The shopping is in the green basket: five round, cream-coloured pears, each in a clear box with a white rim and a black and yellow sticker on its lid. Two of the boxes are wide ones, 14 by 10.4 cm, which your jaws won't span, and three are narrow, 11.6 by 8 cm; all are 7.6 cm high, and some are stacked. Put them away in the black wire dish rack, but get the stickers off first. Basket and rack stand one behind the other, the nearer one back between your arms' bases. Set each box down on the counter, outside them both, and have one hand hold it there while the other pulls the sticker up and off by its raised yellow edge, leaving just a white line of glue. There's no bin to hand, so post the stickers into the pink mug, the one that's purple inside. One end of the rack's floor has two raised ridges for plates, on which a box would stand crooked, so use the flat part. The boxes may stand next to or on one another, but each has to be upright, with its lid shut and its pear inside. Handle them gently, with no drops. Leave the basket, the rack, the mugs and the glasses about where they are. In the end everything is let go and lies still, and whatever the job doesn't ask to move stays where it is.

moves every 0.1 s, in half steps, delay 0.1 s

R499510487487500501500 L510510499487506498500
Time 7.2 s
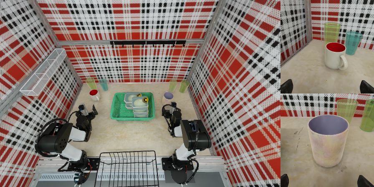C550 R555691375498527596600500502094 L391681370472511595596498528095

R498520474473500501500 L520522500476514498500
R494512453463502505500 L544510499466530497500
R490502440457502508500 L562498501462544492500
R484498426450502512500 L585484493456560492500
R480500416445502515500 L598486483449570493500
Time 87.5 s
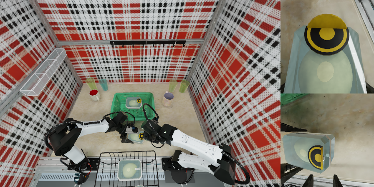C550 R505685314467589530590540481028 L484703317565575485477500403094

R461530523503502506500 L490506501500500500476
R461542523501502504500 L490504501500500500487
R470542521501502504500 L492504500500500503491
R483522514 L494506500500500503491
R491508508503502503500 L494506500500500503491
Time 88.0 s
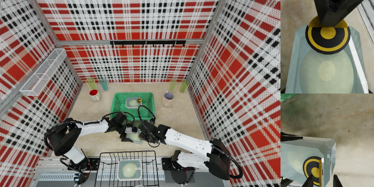C550 R502693316468590529590538480028 L483703318566574484477500403080

R494496506503502503472 L482522495497498511490
R496494504501502501472 L468540490494496520490
R500496500500500500491 L452560482490494530490
R509500497 L435578473487492541490
R513488496497502494500 L437578475487492541490
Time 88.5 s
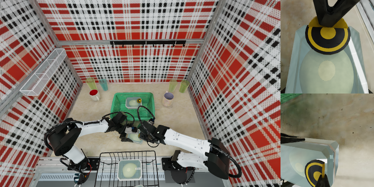C550 R500694317467589530590540481002 L483704318566574484476500403080

R516474493496502493500 L437576475485492539490
R516454493496502493499 L440574475487494538490
R516436493496502493499 L440574475487492538490
R510424499497502497499 L440574475487492538490
R501416501500500503499 L440574475487492538490
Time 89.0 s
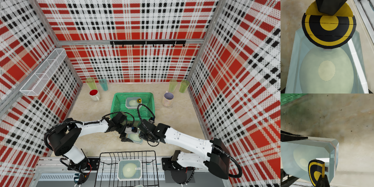C550 R501688317468590529590538480002 L483704317566574484476500403080

R503440503 L440574475487494538490
R507466499 L440574475487494538490
R511484495 L440574475487494538490
R509486494 L440574475487494538490
R504484496 L440574475487494538490
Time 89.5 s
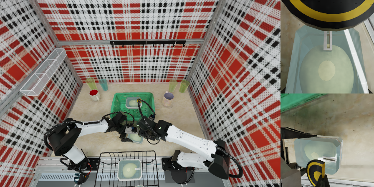C550 R500681317468590529590538480002 L483704317566574484476500403080

R501484499 L440574475487494538490
R499486501 L440574475487494538490
R497492500 L440574475487494538490
L440574475487494538490
L440574475487494538490
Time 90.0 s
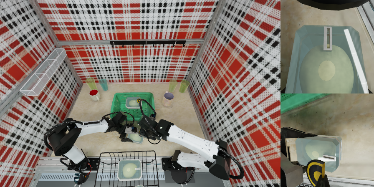C550 R501679317468590530590539480002 L483704317566574484476500403080

L440574475487494538490
L440574475487494538490
L440574475487494538490
L440574475487494538490
R514488514499498499499 L466538485493498521490
R531474526496494496499 L493504496499500504490
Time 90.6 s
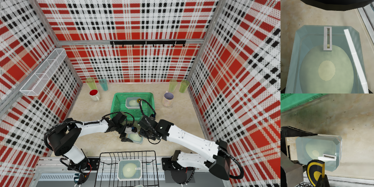C550 R501679317467590529590539481002 L483704317566574484476500403080

R557466567497500494499 L496472493497502503490
R575470595497502494499 L496440487496504501490
R590482616496508490499 L489394477493510501490
R591488620493508490499 L489352474494514500490
R588490623494508491499 L486320463497526494490
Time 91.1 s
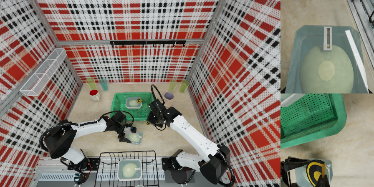C550 R515671336472590533588538470002 L480697315562576481475497403080

R590490625494510491499 L477314442494536491490
R591494623493512493499 L466336410493552493490
R590496625492514491499 L461358388490562496490
R591502623490516493499 L460404358492570494490
R591506620487516493499 L463436338493574493490
